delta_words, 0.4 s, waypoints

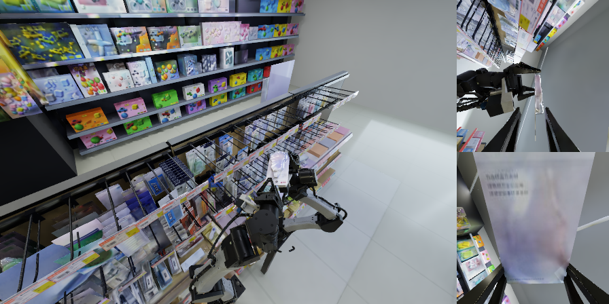R 188 409 469, -50 -86 -10, 84 -45 -31, 74. L 144 443 356, 26 -11 96, -47 -88 2, 40. Camera 1082, 0 64 77, 100 0 0

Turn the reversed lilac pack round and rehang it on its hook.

R down 1 away 1 tipaway 0 close 6 L right 14 up 12 near 6 tipaway 1 cw 2 close 2
